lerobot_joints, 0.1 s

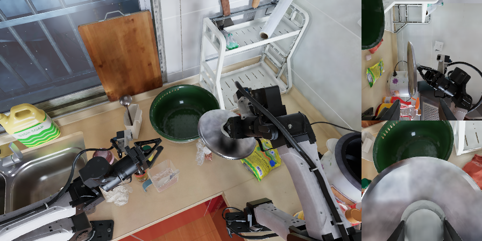R joints 10 63 80 -71 -11 6, 249 -227 280, 52 30 -80, 21 -95 -23, 42. L joints -58 53 28 27 -2 -90, 192 15 284, 57 -82 3, -2 3 100, 42. Camera -112 -47 875, 55 -2 -83, -5 -100 -1
{"right_j1.pos": 10.1, "right_j2.pos": 63.4, "right_j3.pos": 79.6, "right_j4.pos": -70.9, "right_j5.pos": -11.4, "right_j6.pos": 6.2, "right_grip.pos": 46, "left_j1.pos": -57.7, "left_j2.pos": 53.4, "left_j3.pos": 28.1, "left_j4.pos": 26.7, "left_j5.pos": -1.9, "left_j6.pos": -89.7, "left_grip.pos": 46}

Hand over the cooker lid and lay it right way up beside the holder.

{"right_j1.pos": 16.7, "right_j2.pos": 63.9, "right_j3.pos": 80.4, "right_j4.pos": -67.1, "right_j5.pos": -10.9, "right_j6.pos": 8.1, "right_grip.pos": 0, "left_j1.pos": -57.6, "left_j2.pos": 53.9, "left_j3.pos": 28.0, "left_j4.pos": 26.7, "left_j5.pos": -1.8, "left_j6.pos": -89.6, "left_grip.pos": 46}
